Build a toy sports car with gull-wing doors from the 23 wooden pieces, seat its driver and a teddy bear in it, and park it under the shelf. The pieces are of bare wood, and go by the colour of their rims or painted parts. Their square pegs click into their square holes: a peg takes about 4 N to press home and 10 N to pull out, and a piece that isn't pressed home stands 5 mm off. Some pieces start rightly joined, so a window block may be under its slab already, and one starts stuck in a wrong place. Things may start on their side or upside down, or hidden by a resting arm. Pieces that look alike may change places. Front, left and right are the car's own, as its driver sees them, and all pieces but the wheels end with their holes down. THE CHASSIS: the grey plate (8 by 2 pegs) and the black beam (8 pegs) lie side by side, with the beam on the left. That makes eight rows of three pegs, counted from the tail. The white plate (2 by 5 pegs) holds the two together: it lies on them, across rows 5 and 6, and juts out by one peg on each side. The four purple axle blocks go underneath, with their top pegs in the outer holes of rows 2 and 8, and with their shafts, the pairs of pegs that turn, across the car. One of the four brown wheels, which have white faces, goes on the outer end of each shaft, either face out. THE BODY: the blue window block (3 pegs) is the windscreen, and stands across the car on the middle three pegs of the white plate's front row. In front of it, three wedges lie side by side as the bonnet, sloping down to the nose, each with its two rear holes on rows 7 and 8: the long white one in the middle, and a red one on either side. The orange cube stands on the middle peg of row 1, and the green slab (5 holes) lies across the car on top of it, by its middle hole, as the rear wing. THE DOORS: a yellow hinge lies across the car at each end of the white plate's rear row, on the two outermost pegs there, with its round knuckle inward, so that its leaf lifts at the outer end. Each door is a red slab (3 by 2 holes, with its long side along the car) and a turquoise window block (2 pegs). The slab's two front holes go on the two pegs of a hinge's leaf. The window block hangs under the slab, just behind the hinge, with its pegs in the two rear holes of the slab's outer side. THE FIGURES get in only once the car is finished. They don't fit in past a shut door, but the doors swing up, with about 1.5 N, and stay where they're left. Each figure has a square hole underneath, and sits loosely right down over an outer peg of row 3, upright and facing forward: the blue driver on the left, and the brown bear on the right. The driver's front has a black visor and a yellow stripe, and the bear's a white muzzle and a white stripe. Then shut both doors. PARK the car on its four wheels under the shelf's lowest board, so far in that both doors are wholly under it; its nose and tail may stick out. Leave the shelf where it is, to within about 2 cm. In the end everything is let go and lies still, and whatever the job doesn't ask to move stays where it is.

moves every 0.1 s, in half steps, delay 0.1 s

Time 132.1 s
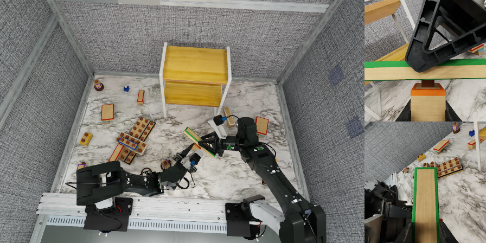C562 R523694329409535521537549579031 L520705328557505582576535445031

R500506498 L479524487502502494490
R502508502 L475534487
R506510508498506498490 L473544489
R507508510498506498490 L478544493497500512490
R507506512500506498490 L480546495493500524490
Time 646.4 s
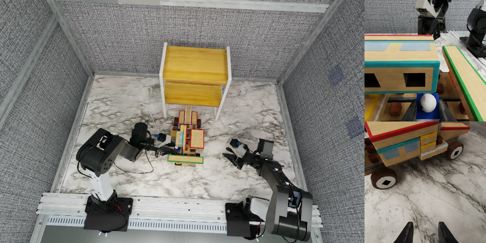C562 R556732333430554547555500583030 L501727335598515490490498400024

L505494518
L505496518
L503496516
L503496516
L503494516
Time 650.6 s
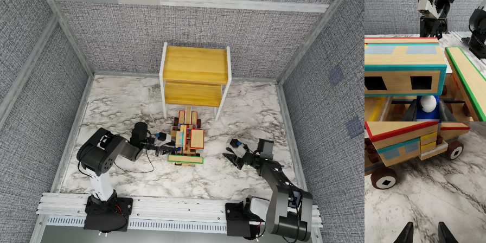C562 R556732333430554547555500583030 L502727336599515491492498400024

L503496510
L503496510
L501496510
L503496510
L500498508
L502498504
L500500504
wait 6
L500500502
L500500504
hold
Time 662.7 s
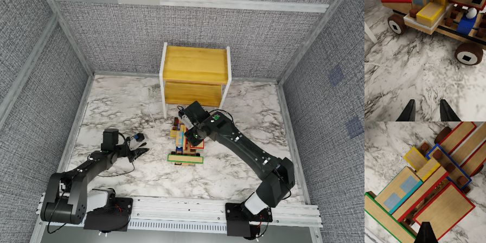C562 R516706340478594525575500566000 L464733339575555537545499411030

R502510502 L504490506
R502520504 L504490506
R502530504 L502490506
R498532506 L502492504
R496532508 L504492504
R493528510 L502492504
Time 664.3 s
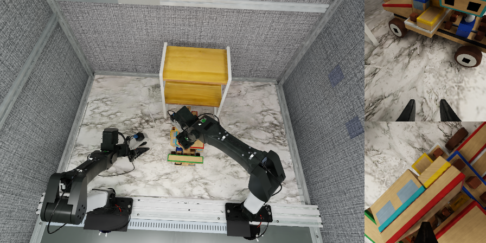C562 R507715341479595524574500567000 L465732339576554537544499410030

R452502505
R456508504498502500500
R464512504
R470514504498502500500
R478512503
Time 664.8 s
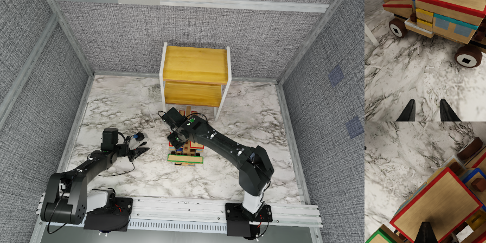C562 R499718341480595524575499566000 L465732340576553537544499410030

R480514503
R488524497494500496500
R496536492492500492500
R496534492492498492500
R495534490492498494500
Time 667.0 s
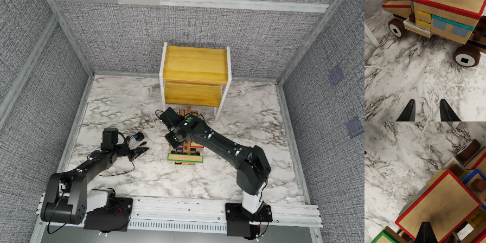C562 R497714342481595526576497565000 L465732340576553537544499410030

R495466410550534493500
R513502379562544503500
R516494395577550520500
R526484434585554547500
R528478456588554565500
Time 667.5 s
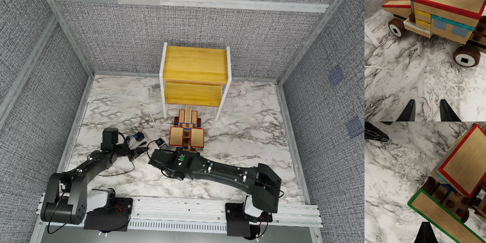C562 R497717316490585552580476554000 L465732340576553537544499410030

R534504468578546572500
R531524472568538576500
R532540490554530571500
R528546502542524564500
R507524522529518552500
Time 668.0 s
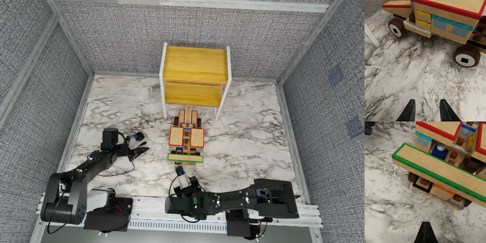C562 R508731305482555582593483532000 L465732340576553537544499410030

R492512533520514539500
R480492531514510529500
R483484527511508521500
R491484519509506512500
R499486514508504506500
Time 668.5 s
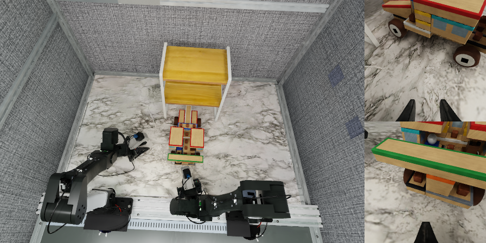C562 R508737308477545586596499527000 L465732340576553537544499410030

R505488514508504502500
R507490514508504498500
R509490514508506498500
R507490514506506498500
R507490514506506498500
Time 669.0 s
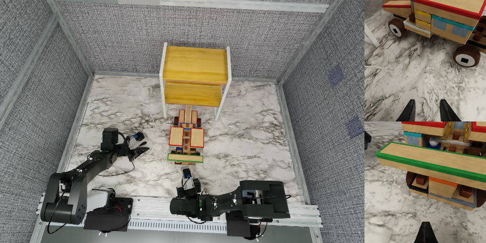C562 R507736308475544587596501527000 L465732340576553537544499410030

R507490512506506498500
R507490512506506498500
R507490512506504498500
R507490512506504498500
R507490512506504498500
R507490512506506498500
R507490512506506498500
R509490512506506498500
R509490512506506498500
R509490512506506498500
R509490512506506498500
R509490512506506498500
R509490512506506498500
R507492510506504498500
R502492506
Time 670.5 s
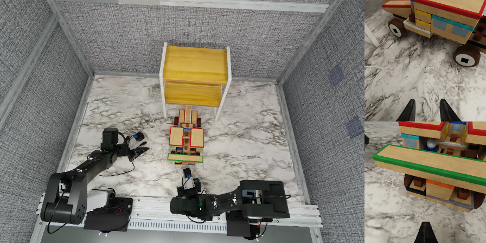C562 R508736309477542587597500526000 L465732340576553537544499410030

R500494504
R498496502
R498496502
hold
R498500504
R500504508500502502500
R501506514
R501508520
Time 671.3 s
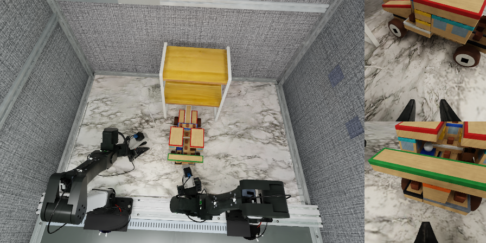C562 R508736310478541588597500524000 L465732340576553537544499410030

R499510522
R497510520
R493508518498494500500
R491508517496492500500
R489506519496492500500
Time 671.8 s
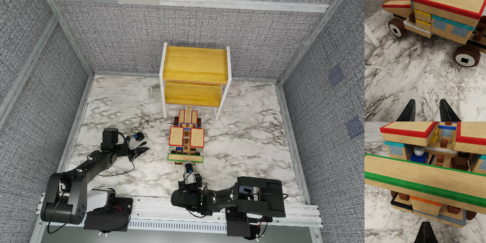C562 R510736315481540590598499521000 L465732340576553537544499410030

R489508517496492502500
R489508521496492502500
R489506523496492502500
R490506529496492502500
R488504533496492502500
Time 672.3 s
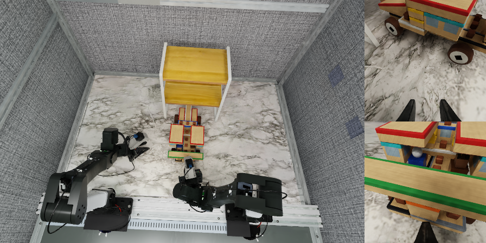C562 R511737321481540590598499521000 L465732340576553537544499410030

R488504537496490502500
R488504541496490502500
R488502543496490502500
R486502543498490502500
R482500543498488502500
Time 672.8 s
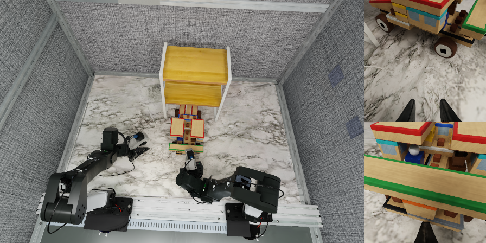C562 R513737330483541590598498519000 L465732340576553537544499410030

R478498543498488504500
R476492545500488506500
R473488550500488508500
R471486550500488508500
R471486552501488510500
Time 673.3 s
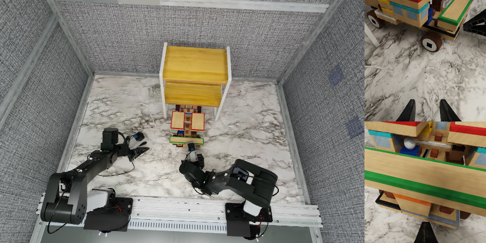C562 R515739339484543589598496519000 L465732340576553537544499410030

R471486550503486510500
R471486550502486508500
R471484552502486508500
R469482552503488510500
R469482552505488510500
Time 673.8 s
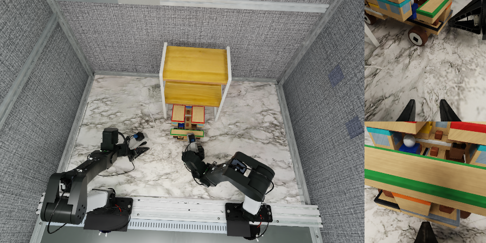C562 R515739349485544589598496519000 L465732340576553537544499410030

R469482552505488510500
R471482550505486510500
R473480550505488510500
R473480548505488510500
R472480544505488510500
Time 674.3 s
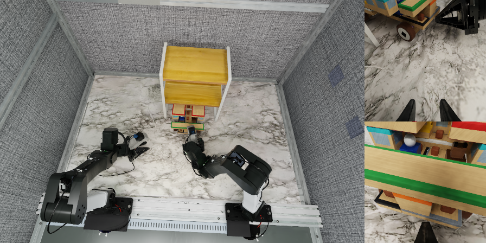C562 R516740358484544588598496519000 L465732340576553537544499410030

R472480542505488510500
R472480540504488508500
R472482538504488508500
R474482535504488508500
R476484533504488508500
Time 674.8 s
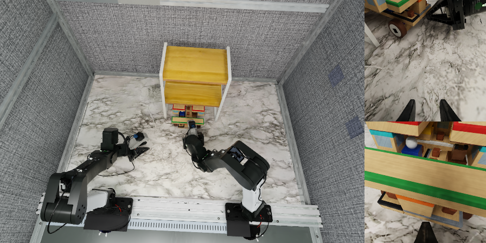C562 R516739365484543589598497520000 L465732340576553537544499410030

R476486531504488506500
R475486527504490506500
R475486525504490506500
R475486523504490508500
R477486521504490506500
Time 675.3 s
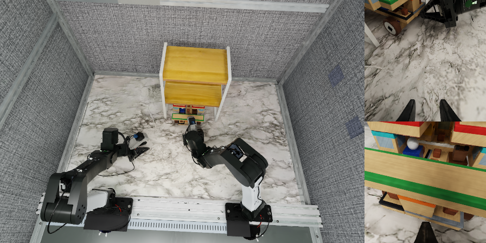C562 R516739369483543589598497520000 L465732340576553537544499410030

R477486519504490506500
R477486517504490506500
R477486515502490506500
R477486513502490508500
R477486511502490508500
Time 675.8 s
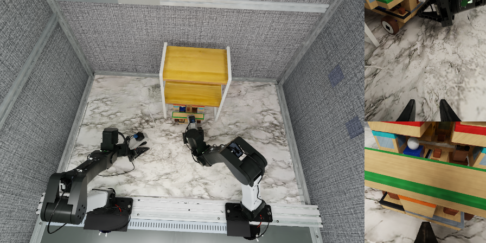C562 R516739371483543589598497520000 L465732340576553537544499410030

R478486509504490508500
R478488507504490506500
R478488507504490506500
R478486507504490506500
R478488507504490508500
R478488507504490508500
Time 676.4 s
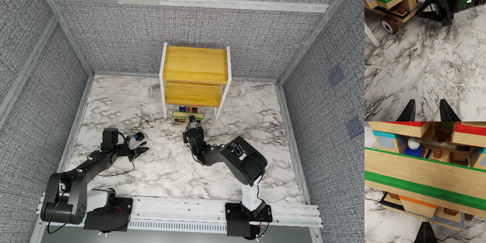C562 R516739372483543588598497521000 L465732340576553537544499410030

R478488507504490508500
R478486507504492508500
R478486507504492508500
R480486507504492506500
R480486507504494506500
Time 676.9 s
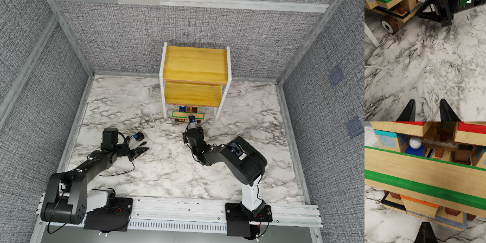C562 R515739372482543588598498522000 L465732340576553537544499410030

R480484507504494506500
R482484507504494506500
R482486507504494506500
R482486507504494506500
R482486507504494506500
R482486507504494506500
R482486507504494506500
R484486507504494506500
R488488505504496504500
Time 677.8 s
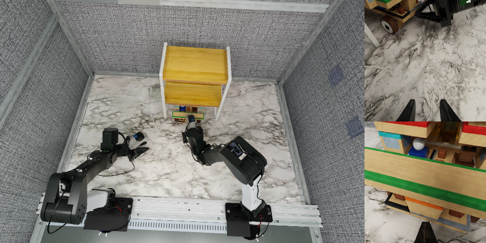C562 R514739372480543588597498523000 L465732340576553537544499410030

R494490502
R496494502
R498496502
R498496502
R497494488500500500540
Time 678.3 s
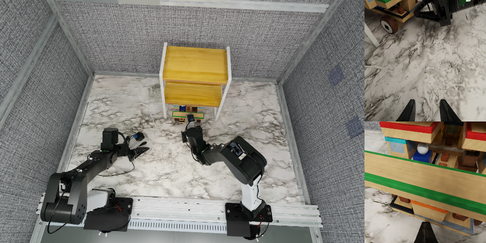C562 R513738372478542588597499524000 L465732340576553537544499410030

R499494474500500500540
R501482438500502500525
R503472404
R521436377
R543410373502506502500
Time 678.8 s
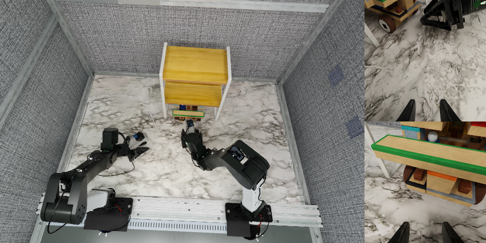C562 R512737363476543587596498527040 L465732340576553537544499410030

R572414388502510500500
R583436399500510498500
R580480417494510492500
R572508428491508488500
R553522449491508486500
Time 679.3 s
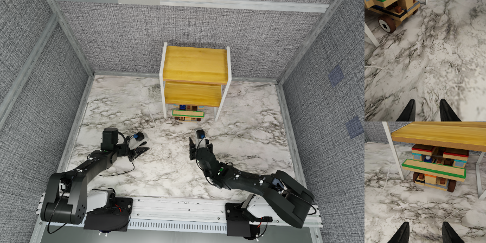C562 R520717344474537589596503527040 L465732340576553537544499410030

R542524464491508488500
R531522478493506490500
R525518485496506492500
R521516487496504494500
R519512487498504496500
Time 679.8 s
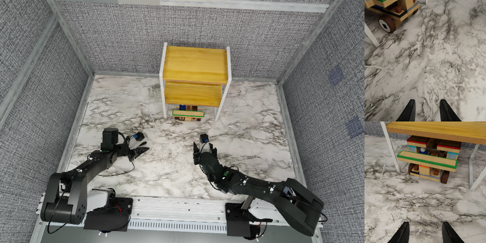C562 R524719339476540588597500526040 L465732340576553537544499410030

R517510487498504496500
R517510489
R517510489
R517508489
R517508489
R517508489
R517510489
R517510489
R514508491
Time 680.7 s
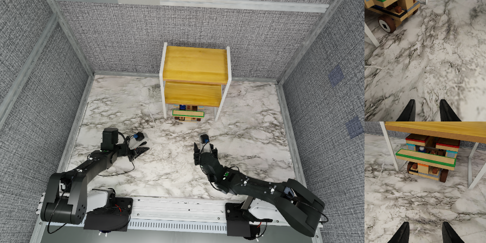C562 R525719339477541588597499526040 L465732340576553537544499410030

R510506491
R510506493
R510506493
R510506493
R510506493
R510506493
R510506493
R508504494
R506502496
hold
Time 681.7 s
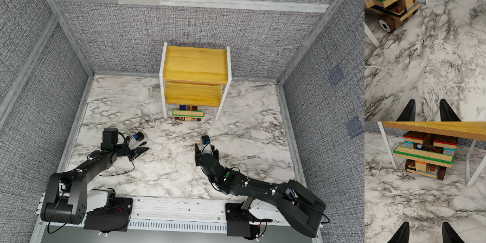C562 R526720338478541588597498525040 L465732340576553537544499410030

hold
hold
hold
hold
hold
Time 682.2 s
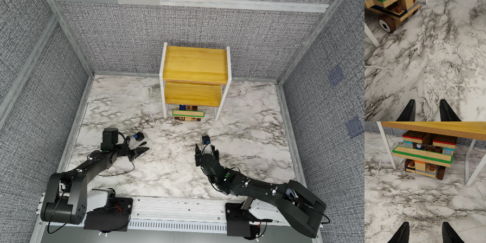C562 R527720338478541588597498524040 L465732340576553537544499410030

hold
hold
hold
hold
hold
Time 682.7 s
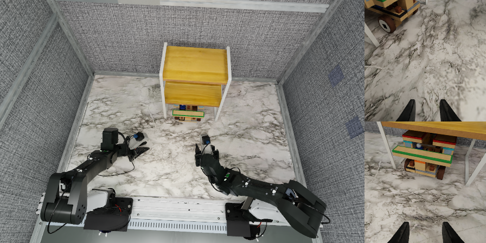C562 R527720338479541588597498524040 L465732340576553537544499410030

hold
hold
hold
hold
hold
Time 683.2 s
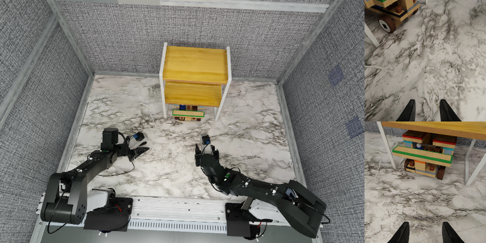C562 R527720338479541588597498524040 L465732340576553537544499410030

done
